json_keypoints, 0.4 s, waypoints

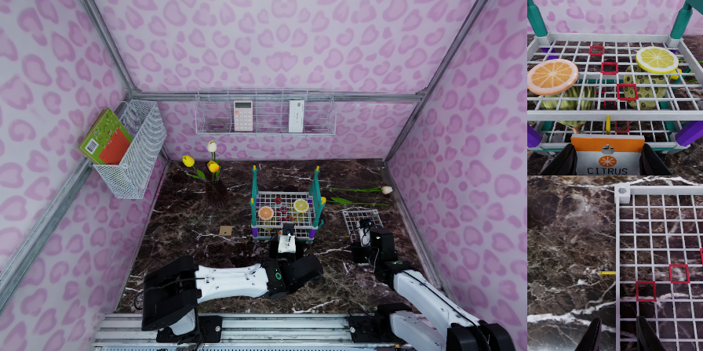R 260 -286 49, 64 3 -77, 5 -100 0, 28. L 246 -4 159, 92 -4 -39, -5 -100 -1, 49. Camera -81 59 886, 63 1 -77, 0 -100 -1
{"right": {"points": [183.7, -289.7, 142.0, 258.8, -261.8, 49.5, 261.1, -309.6, 49.3]}, "left": {"points": [136.1, 0.6, 206.2, 244.7, -38.6, 158.6, 247.9, 30.5, 159.4]}}

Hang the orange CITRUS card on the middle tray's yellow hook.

{"right": {"points": [183.6, -289.7, 141.9, 258.7, -261.6, 49.4, 261.0, -309.9, 49.2]}, "left": {"points": [139.5, -0.1, 208.7, 249.0, -36.4, 162.4, 251.5, 28.1, 162.7]}}
